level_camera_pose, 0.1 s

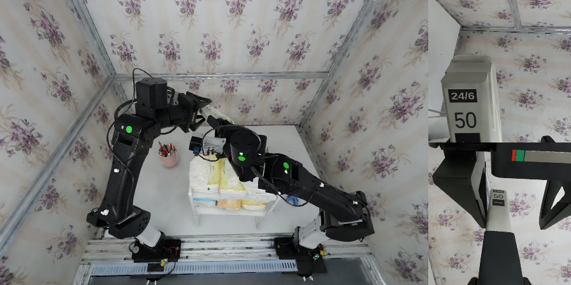R 18 374 380, -35 10 93, 21 -96 18, 29. L -26 361 443, 73 30 61, 25 -95 17, 57. Camera 876, 1 77 64, 100 -1 0
R505593345465510593521404518029 L494590361573530561525405517057

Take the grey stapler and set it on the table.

R505592345465508593524404517000 L493592360573532561526405519058
